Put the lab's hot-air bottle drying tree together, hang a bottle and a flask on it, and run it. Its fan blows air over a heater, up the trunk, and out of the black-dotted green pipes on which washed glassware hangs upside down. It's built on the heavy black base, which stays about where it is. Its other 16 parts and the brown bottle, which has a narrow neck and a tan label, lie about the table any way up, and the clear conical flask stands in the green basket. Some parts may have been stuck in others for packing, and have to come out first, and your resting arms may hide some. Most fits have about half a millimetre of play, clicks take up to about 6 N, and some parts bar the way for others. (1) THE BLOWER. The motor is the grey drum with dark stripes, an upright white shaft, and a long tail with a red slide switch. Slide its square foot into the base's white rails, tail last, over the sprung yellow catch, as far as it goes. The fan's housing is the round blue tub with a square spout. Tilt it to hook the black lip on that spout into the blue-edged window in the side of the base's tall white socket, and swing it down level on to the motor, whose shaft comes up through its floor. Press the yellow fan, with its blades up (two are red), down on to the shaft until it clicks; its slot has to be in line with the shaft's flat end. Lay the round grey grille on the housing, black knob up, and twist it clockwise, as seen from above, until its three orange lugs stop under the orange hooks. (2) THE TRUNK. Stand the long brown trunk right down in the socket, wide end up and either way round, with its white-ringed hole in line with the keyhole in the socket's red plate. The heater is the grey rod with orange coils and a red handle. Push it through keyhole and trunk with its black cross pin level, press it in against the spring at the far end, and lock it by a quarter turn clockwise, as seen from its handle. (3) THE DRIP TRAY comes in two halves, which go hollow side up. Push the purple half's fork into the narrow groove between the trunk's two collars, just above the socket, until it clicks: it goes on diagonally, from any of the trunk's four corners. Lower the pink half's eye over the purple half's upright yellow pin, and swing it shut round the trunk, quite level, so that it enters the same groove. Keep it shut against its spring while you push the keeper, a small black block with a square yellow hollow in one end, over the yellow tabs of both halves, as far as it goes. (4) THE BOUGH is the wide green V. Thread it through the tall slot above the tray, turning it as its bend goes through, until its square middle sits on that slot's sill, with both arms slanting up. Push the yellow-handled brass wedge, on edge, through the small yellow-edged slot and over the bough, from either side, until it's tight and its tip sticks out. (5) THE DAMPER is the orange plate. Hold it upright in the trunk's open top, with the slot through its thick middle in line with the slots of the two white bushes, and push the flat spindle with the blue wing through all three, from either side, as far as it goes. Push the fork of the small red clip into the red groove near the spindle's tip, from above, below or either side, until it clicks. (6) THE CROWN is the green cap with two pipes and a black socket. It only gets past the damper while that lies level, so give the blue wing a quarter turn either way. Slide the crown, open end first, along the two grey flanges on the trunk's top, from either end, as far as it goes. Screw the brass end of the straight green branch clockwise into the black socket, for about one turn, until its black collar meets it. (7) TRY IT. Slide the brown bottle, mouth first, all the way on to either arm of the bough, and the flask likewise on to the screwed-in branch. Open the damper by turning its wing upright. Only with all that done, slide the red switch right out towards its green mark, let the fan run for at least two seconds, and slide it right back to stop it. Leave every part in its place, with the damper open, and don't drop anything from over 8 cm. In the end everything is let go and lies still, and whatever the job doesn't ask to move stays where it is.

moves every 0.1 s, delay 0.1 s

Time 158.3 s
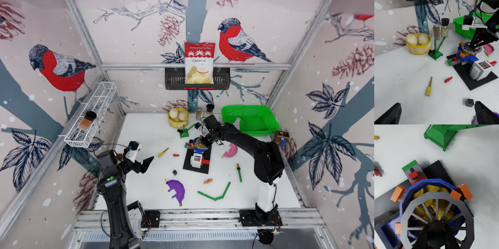C550 R526700387470590530569499572020 L448669350553538576582499443088

R482489507505496506490
R482489507505496506490
R482489507505496506490
R482489507505496506490
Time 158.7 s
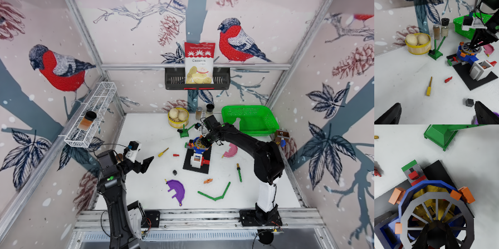C550 R525700387469590531569499572020 L448669350553538576582499443088

R484489506504497506490
R487491505503498505490
R492492504502499503490
R496493504
